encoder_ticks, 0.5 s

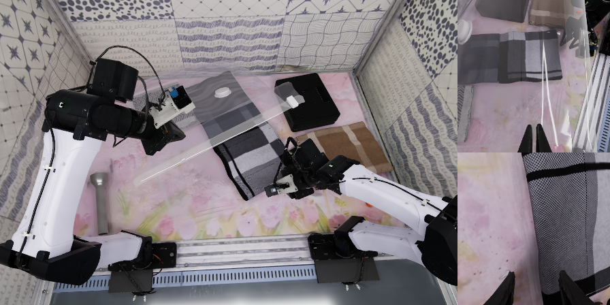R joints 34 66 35 -36 -7 -75, 194 -147 61, 24 32 -92, 90 28 33, 43. L joints -18 74 98 -84 28 41, 225 148 332, 24 -60 -76, -92 -39 1, 3. Camera -106 44 842, 48 -2 -88, -5 -100 -1
2434,2802,2445,1640,1966,1196,43,1841,2895,3163,1092,2371,2517,3

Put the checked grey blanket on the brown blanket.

2438,2920,2422,1817,1961,1102,44,1841,2895,3163,1092,2371,2517,0
